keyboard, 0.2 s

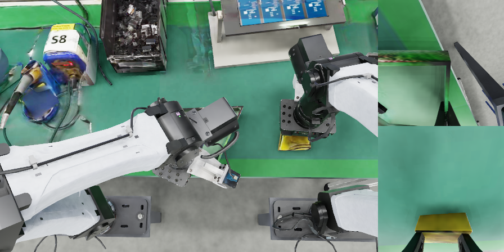R 193 691 185, -1 100 -8, 100 0 -10, 42. L -54 669 114, -3 100 1, -43 -1 -90, 3. Camera 712, -6 96 28, 100 6 0

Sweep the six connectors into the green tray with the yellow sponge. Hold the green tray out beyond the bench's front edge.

R> x5 L> a2 f3 w12 x3
